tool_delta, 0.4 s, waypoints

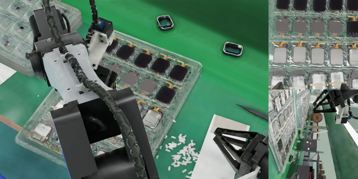R 162 742 435, -77 4 63, -9 -100 -4, 24. L -75 739 561, 27 83 48, 88 -1 -47, 69. Camera 864, 0 81 59, 100 0 0

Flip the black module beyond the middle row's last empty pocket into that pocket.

done
